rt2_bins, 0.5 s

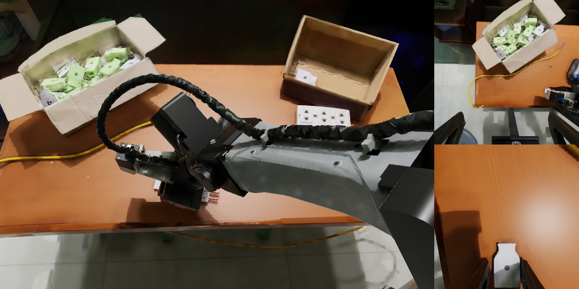R 245 78 16, 10 48 -87, 98 -21 0, 36. L 274 277 303, 45 0 -89, 2 -100 1, 93. Camera 54 5 553, 45 -3 -89, -3 -100 2

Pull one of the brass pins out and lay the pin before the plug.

0 121 108 151 129 128 128 159 128 128 128 128 128 128 0
